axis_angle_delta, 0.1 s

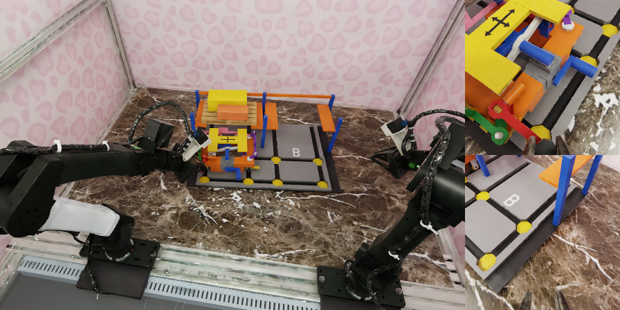R 329 -363 140, 56 59 -58, 72 -69 0, 19. L 254 141 95, 49 -58 -65, -76 -65 0, 17. Camera -278 -32 746, 67 10 -74, 15 -99 0

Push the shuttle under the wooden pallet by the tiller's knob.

right position: 0.0 0.0 0.0; rotation: 0.91 -0.35 0.21 0.1; gripper: 2.0
left position: 0.8 -0.1 0.0; rotation: -0.40 -0.73 -0.56 1.0; gripper: 1.2
